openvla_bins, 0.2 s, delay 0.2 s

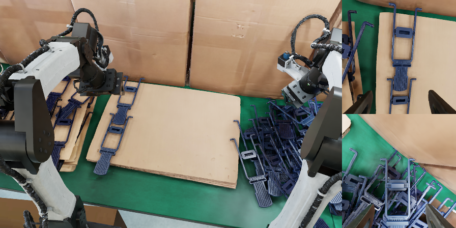R 383 -57 799, 5 27 96, 84 -54 11, 70. L -186 -66 803, 21 31 93, 98 -2 -21, 76. Camera 728, 0 -60 -80

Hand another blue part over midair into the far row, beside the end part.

132 136 137 127 129 129 189 123 132 111 125 142 114 208
